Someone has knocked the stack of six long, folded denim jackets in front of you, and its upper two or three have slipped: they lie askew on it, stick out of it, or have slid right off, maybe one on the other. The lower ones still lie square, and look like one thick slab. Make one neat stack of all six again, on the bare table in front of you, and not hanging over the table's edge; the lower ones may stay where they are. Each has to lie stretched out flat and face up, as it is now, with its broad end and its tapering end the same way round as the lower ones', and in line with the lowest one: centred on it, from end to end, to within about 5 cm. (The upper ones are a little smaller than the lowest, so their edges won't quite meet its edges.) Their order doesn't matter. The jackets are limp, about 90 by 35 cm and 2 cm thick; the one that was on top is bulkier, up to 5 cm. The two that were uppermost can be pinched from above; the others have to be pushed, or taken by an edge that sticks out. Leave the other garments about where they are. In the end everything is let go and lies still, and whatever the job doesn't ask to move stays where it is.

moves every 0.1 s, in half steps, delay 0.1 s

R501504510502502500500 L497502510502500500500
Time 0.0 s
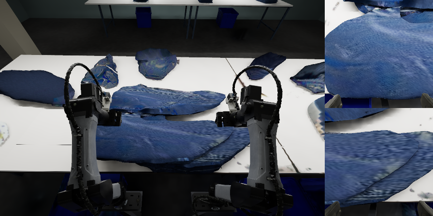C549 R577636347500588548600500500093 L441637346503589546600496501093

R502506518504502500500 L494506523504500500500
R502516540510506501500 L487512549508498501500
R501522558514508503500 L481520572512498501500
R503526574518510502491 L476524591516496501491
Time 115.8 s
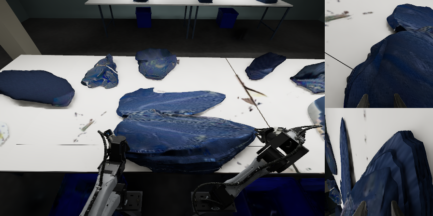C549 R653690370478560577529580447031 L440680343468554578586482547031

R443524491491492533500 L516490502497506492500
R437516490491490535500 L514484501497504490500
R442494481491490535505 L510460497499502488505
R445474471491490535505 L508440495501502488505
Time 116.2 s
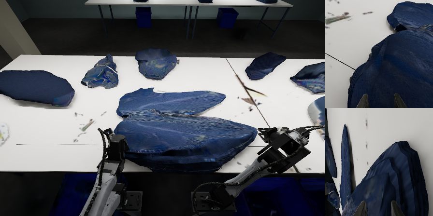C549 R655689369480559578530579447032 L439678343468555577588486546032

R440458480493490529506 L501434506499504488506
R433448488492490525500 L496438518495506488500
R415450516494490517506 L490456543493510489506
R407444541497488506500 L490478565489516489500
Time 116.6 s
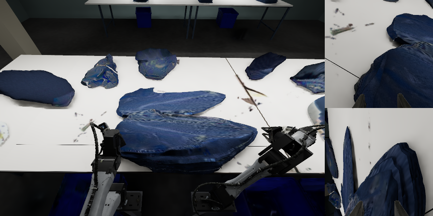C549 R657683367482561577530578446039 L436666344467553578587485547040

R404454551496488504500 L496492567491518487500
R403472559494490505500 L499484578497520488500
R409494557492492505500 L498474589503520488500
R413504558490494503500 L493462599507518489500
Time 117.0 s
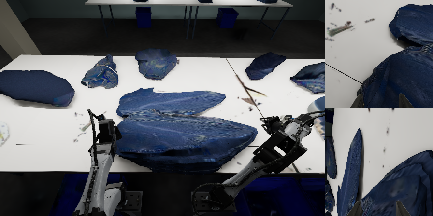C549 R652671376488561579542575449042 L431667353471562573589489544043

R423510539491494507500 L501468578509514489500
R425504541490494505507 L501472578509516489506
R424502543490494501507 L497474581507516487506
R418500552490494497500 L487474598505514487500
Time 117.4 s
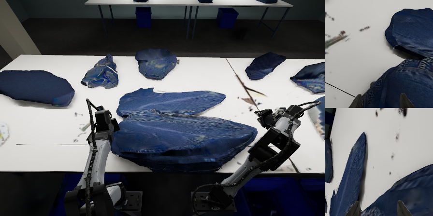C549 R647668385495561579549571449047 L427665364475563574591490540047

R421506539490492503500 L497478577505512489500
R420512542490492499500 L501486574505514489500
R422518545489494495500 L501494578503514488500
R420522552487494493500 L494498591503514488500
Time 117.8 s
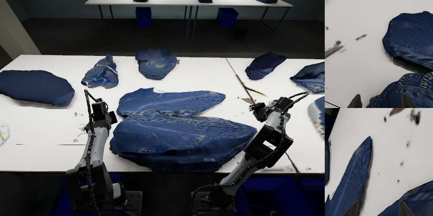C549 R642664394502560580556565449048 L423664374479564574593490535048

R407534561487492491500 L497510597501514488505
R403546561487492489500 L503518592503514488505
R411556559487494489500 L505522592503512488500
R413572556485494489506 L504528590503512488500
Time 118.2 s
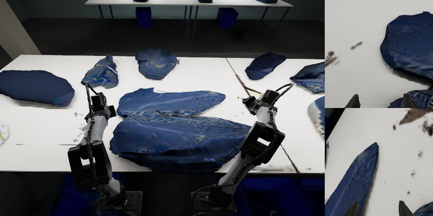C549 R634662406510558581565558450048 L420667387483567573595491530052

R415586556483494490506 L504530590503512488500
R417600558481496488500 L507532592503512488500
R431610537476494496500 L510522567503510488500
R431618537474494496500 L510522567503510488500
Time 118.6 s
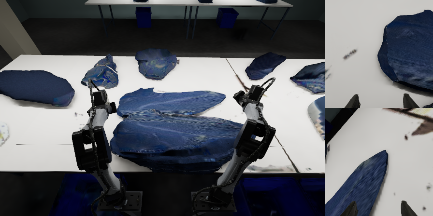C549 R625661417518552584572551453054 L418673399487568572596491525052

R429616541473494492500 L511526571503510488500
R424614549475494488500 L508532584501510488500
R425602541475492492500 L512534565499508488500
R429590537477490492500 L515534555499508486505
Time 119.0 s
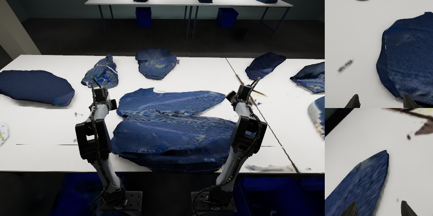C549 R619668425525552582575544450054 L416677409490569572597492522052

R442580529479492492500 L519528548499508486505
R446578529479490492500 L519526548499508486500
R444586523477490494500 L520530542497506486500
R440590520476488496500 L521534532495506484500
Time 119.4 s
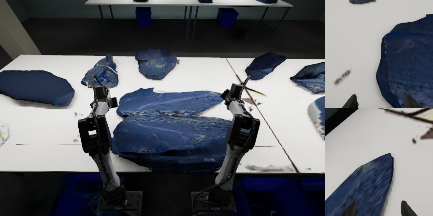C549 R616669431530548582577539449054 L414679416491568573598493519057

R443590513474488498500 L523530526495504484500
R447586511474488498500 L524528524497504484500
R449586509474488500500 L524526522497504484500
R446586507474486500500 L524526524497504484500
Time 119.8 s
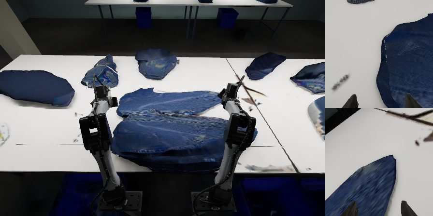C549 R613671434533547582578536449054 L414681419492569572598493517057

R444590507474486500500 L524528524497504484500
R444590507474486500500 L526528522497504484500
R446588503472486503500 L526526516495504484500
R450586499472486505500 L527522512497504484500
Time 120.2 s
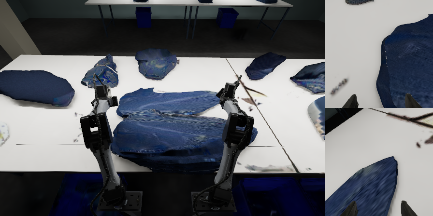C549 R612671436534545582579534449054 L413683421493569572598493517057

R453584496472486505500 L527520510497502484500
R455586494472486507500 L527520510497502484500
R453586494472486507500 L527520510497502484500
R453588494472486507500 L523518506497500486500
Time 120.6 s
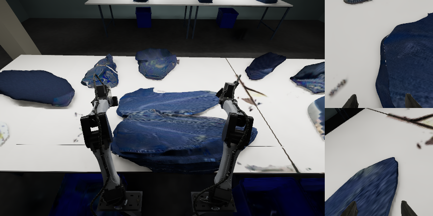C549 R612671437535545582579533449054 L414683422494569572598492516057

R457582492472486507500 L516514502497500488500
R465566489476490506500 L512504501499500492500
R481540486482494506500 L508500503
R495518488490498503500 L504498504
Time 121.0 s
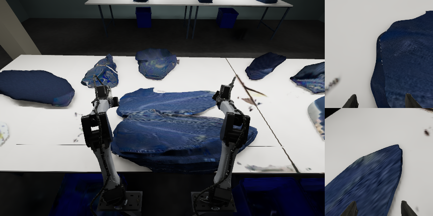C549 R606680437530553580581530450054 L415686422498571571598487516057

R501508492
R503502494
R504498496
R504496498
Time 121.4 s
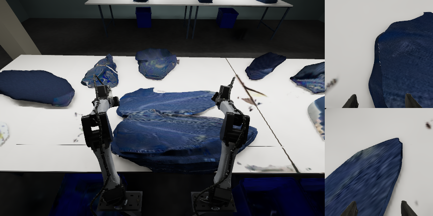C549 R606682436528556578582529450054 L416685422499570571598486516057

R504496498
R504496498
R504496498
R502496500
R502496500
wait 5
R502504504 L499504506
R505512508502502500500 L499510510
R508528517502506500500 L500522524
R513546529504510500500 L503532536502498500500
R518572541504514500500 L505544550
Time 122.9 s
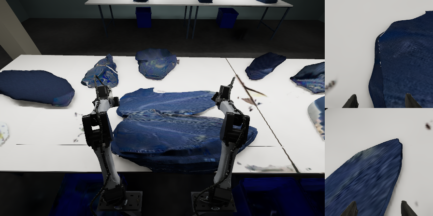C549 R606683437529555578581529450054 L416688424499571571598486516057

R521588548504516502500 L505550558
R513566537504512502500 L502532542
R511554537506512501500 L500528540504494500500
R510544541508512501500 L498526538506494499500
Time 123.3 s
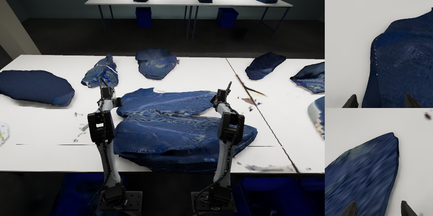C549 R609696441533556576578528444054 L417697432500571570598486514057

R508528539510510499500 L495516537506494499500
R503544530506508499500 L499528528504496500500
R498552522504508502500 L500530522
R498542522504506502500 L498518518
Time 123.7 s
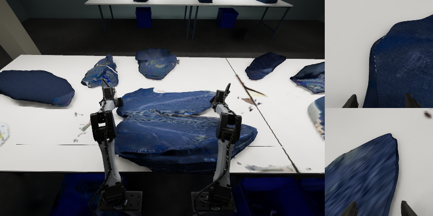C549 R611700445537554576576529442054 L417701437500570571598485515057

R498540518 L499520514
R496536516 L497518510
R495528514 L497512510504496500500
R495530514 L499516508
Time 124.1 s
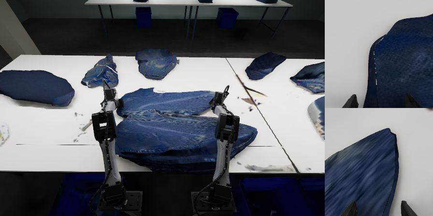C549 R612705447538554575575530441054 L417705438500570571598485515057

R495530513 L499516508
R495530513 L499512506
R495528511 L498514504
R495526511 L498516502
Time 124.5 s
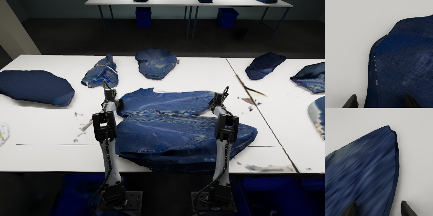C549 R612707447538554575575530441054 L417707439499569572598485515057

R495522511502502500492 L500518500500496500489
R495524509502502500492 L500518500498496500489
R495526507502502500484 L500522498498496498482
R495530507500502500488 L498524496498496498488
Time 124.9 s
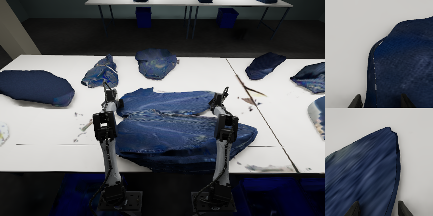C549 R612707448538552576575530441044 L418707440499568573598485515044

R494532505500502502482 L495524494496496498482
R492536503498502502487 L495526492496496498488
R494538501496502502481 L495528490494496499482
R496542498496500500487 L497530490494496499487
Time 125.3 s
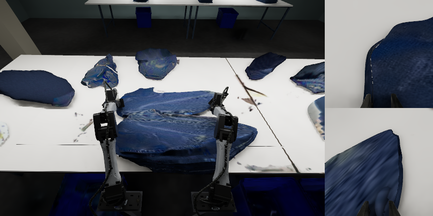C549 R612707449539551577574532441023 L418706441499567574598485515022

R494542501494498499478 L499530490494498499481
R494544501492494497481 L497526490494496499484
R494544501491492495481 L497528490494496497485
R494544501489492495482 L497528490494496497485
